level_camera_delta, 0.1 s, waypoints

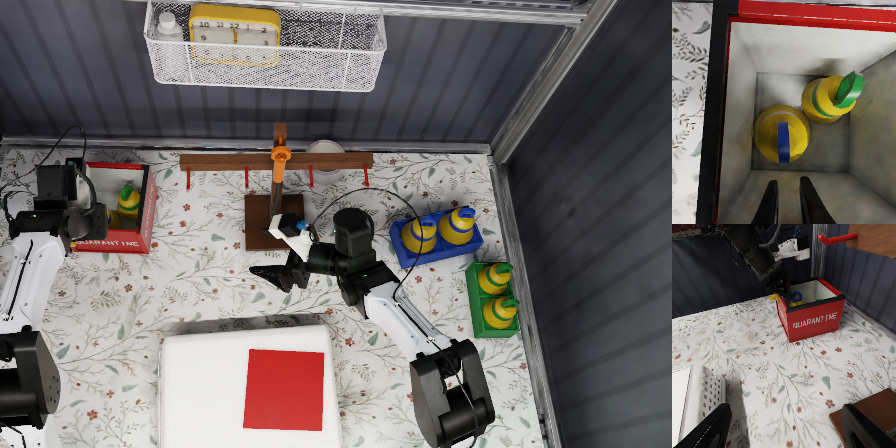R -10 1022 422, -93 30 21, 25 11 96, 80. L -348 1099 502, -2 88 48, 100 -2 6, 17. Camera 1205, 11 90 43, 99 -12 0

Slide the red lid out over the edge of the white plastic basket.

R509507479482517485501 L497448503511498501499
